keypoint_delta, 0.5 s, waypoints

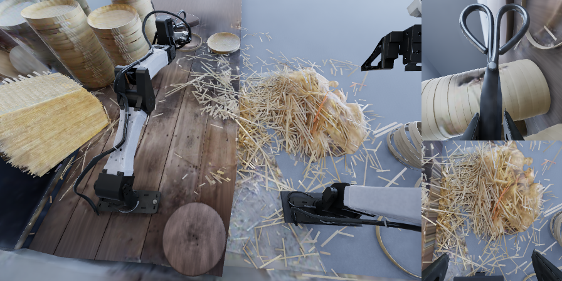R 395 252 323, 4 86 50, 100 -1 -7, 92. L -235 424 834, -28 15 95, -12 97 -19, 25. Camera 573, -3 88 48, 100 3 0

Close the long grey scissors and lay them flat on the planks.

R500500500 L498485499503470507496519496
